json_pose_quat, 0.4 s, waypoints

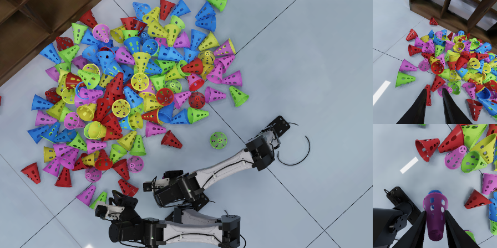R 142 194 150, 20 27 -94, 78 -62 -1, 36. L 242 366 217, 81 10 -58, 32 -90 28, 30. Camera 206 40 1499, 4 -3 -100, -67 -74 0
{"right": {"position": [0.142, 0.194, 0.150], "rotation": [0.079, -0.888, -0.427, -0.151], "gripper": 0.036}, "left": {"position": [0.242, 0.366, 0.217], "rotation": [0.053, 0.863, 0.213, 0.455], "gripper": 0.030}}

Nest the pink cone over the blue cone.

{"right": {"position": [0.145, 0.198, 0.069], "rotation": [0.069, -0.888, -0.431, -0.147], "gripper": 0.026}, "left": {"position": [0.242, 0.365, 0.217], "rotation": [0.053, 0.864, 0.213, 0.453]}}
